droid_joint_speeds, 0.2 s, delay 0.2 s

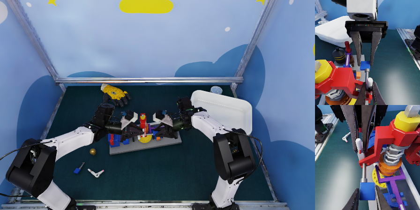R joints 17 102 71 -38 -56 -61, 318 -61 140, -6 85 -52, 100 2 -9, 23. L joints -24 95 55 3 58 28, 307 14 166, 4 -94 -33, -100 -6 7, 10. Camera -125 -58 883, 64 -1 -77, -1 -100 0

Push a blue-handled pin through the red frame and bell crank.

[0.00, 0.00, 0.00, 0.00, 0.00, 0.00, 1.00, 0.00, 0.00, 0.00, 0.00, 0.00, 0.00, 0.95]
